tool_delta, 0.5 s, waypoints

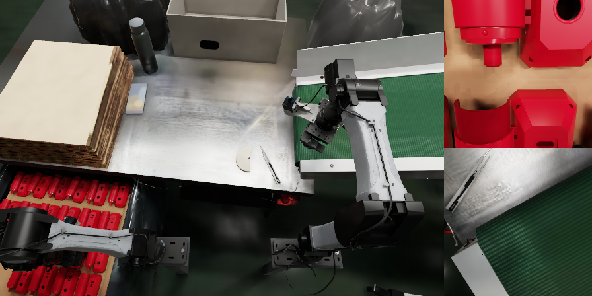R 266 644 398, 0 97 24, 51 -21 83, 94. L -505 1002 120, 4 99 17, 99 -2 -12, 75. Camera 889, 1 88 47, 100 -1 0

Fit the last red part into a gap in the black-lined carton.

R500500500500500500501 L504491464505499501501
